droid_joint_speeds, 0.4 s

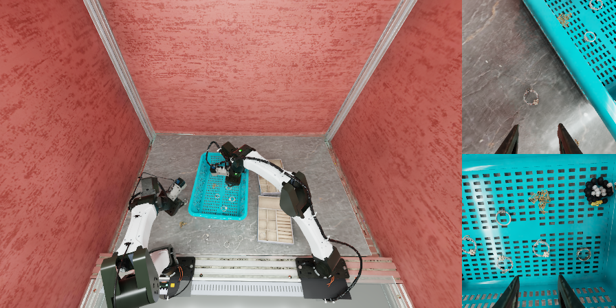R joints 44 137 128 -70 -8 -38, 356 65 79, 5 22 -97, 99 -14 2, 42. L joints 14 62 35 -39 25 45, 247 299 86, 47 -31 -83, -57 -82 -1, 41. Camera -122 62 880, 63 0 -77, 1 -100 0

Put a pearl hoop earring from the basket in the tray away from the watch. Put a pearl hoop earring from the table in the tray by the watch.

[0.01, 0.13, 0.04, 0.04, 0.00, 0.02, 0.57, -0.05, 0.23, -0.28, 0.63, -0.05, -0.22, 0.57]
